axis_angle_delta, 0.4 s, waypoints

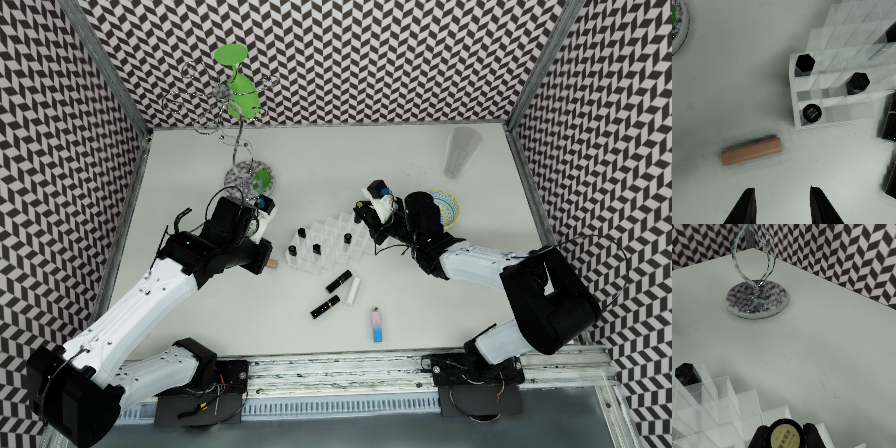R 344 -61 145, 65 69 -33, 73 -68 2, 19. L 240 162 162, 48 -28 -83, -51 -86 0, 30. Camera -155 16 933, 50 -2 -86, -3 -100 0

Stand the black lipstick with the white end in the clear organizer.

right position: 0.8 0.4 0.2; rotation: 0.92 -0.33 -0.21 3.1; gripper: 0.7
left gripper: 3.0
